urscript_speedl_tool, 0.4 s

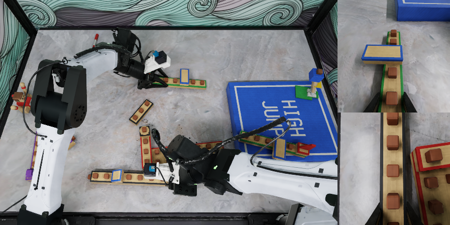R 0 691 135, -50 87 2, 4 0 100, 31. L -17 694 478, 84 55 -4, -3 -3 -100, 31. Camera 717, 0 89 45, 100 0 0

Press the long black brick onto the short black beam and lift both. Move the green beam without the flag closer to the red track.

speedl(in_tool([0.000, 0.000, 0.000, 0.00, 0.00, 0.00]), a=5) # right
rq_move(206) # right
speedl(in_tool([-0.027, 0.001, 0.015, -0.01, 0.00, 0.00]), a=5) # left
rq_move(208) # left
